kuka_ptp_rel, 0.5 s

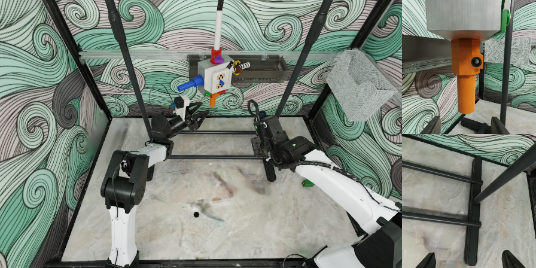R joints 30 90 80 -44 30 7, 395 -177 249, 72 -17 -68, 7 -95 31, 59. L joints -13 124 79 65 45 -15, 521 55 296, 47 -84 26, -88 -48 1, 47. Camera -52 74 844, 63 -1 -78, -1 -100 1

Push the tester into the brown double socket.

R: PTP_REL {A1 -1.65, A2 4.06, A3 -0.47, A4 -7.63, A5 4.36, A6 20.41}
R: GRIP(51.4)
L: GRIP(47.3)
